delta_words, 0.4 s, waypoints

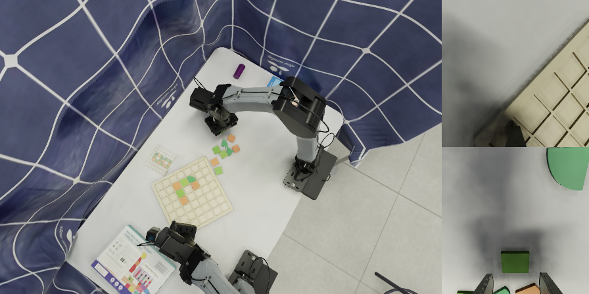R 5 946 330, 1 100 -1, 85 0 52, 42. L -142 954 -38, -32 88 34, 24 -27 93, 0. Camera 974, 0 97 26, 100 0 0

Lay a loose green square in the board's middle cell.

R left 1 down 14 near 2 tipaway 0 open 1 L right 6 down 9 near 6 tipnear 1 tipright 1
